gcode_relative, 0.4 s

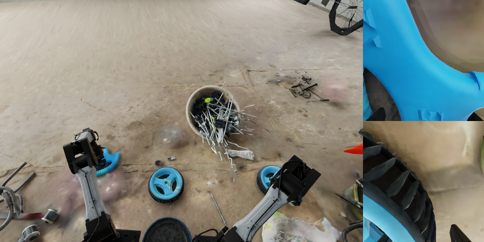R 282 -527 37, -1 2 -100, -82 57 2, 60. L 429 477 24, -3 -2 -100, 82 57 -3, 84. Camera -81 -60 1009, 67 4 -75, 6 -100 0

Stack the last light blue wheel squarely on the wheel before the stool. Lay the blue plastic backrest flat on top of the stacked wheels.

T1 G91 G1 X-0.1 Y0.7 Z-1.0 A0.0 B0.0 C0.0 S55.8
T2 G91 G1 X-0.5 Y0.2 Z-8.1 A0.0 B0.0 C-0.2 S80.1
